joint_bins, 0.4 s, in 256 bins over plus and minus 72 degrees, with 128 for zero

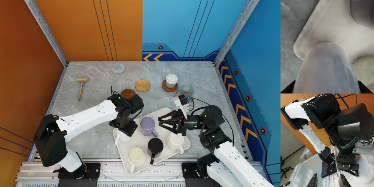R joints 20 44 24 21 -68 36, 147 -82 281, 2 100 1, 83 -1 -56, 29. L joints -51 94 74 -72 0 -21, 175 85 114, -3 3 -100, -50 -86 -1, 79. Camera -90 1 847, 55 0 -84, 0 -100 0

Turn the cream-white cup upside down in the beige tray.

128 128 128 128 128 128 82 128 131 117 142 128 129 104
